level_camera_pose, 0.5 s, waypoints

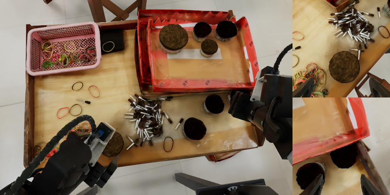R 320 570 154, 15 87 46, 95 0 -30, 63. L -86 561 26, 35 81 46, 79 0 -61, 92. Camera 655, 6 96 28, 100 -6 0
R580643289515587546595500470063 L478640256535581546579500439092

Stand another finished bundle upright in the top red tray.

R580642289515587547595500470062 L477642254534582545580500440093
